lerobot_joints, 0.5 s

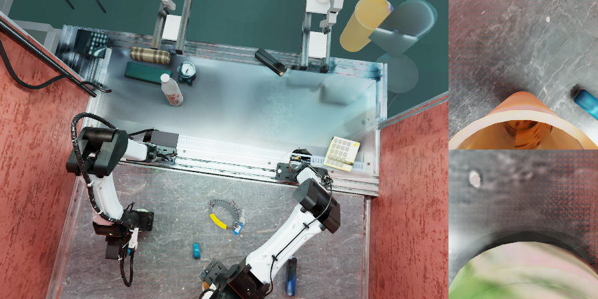R joints 3 93 48 -44 -1 -2, 255 -296 14, 2 -1 -100, 8 -100 1, 83. L joints -36 113 102 -52 1 1, 392 24 156, 35 -26 -90, -60 -80 0, 78. Camera 123 11 949, -19 -3 -98, -14 99 0
{"right_j1.pos": 3.4, "right_j2.pos": 93.0, "right_j3.pos": 48.0, "right_j4.pos": -44.3, "right_j5.pos": -0.8, "right_j6.pos": -1.9, "right_grip.pos": 90, "left_j1.pos": -35.7, "left_j2.pos": 112.8, "left_j3.pos": 101.7, "left_j4.pos": -52.4, "left_j5.pos": 0.7, "left_j6.pos": 1.0, "left_grip.pos": 84}

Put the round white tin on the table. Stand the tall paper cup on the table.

{"right_j1.pos": 3.4, "right_j2.pos": 94.0, "right_j3.pos": 46.7, "right_j4.pos": -43.6, "right_j5.pos": -1.3, "right_j6.pos": -1.5, "right_grip.pos": 78, "left_j1.pos": -35.6, "left_j2.pos": 113.4, "left_j3.pos": 100.0, "left_j4.pos": -51.3, "left_j5.pos": 0.8, "left_j6.pos": 1.7, "left_grip.pos": 82}
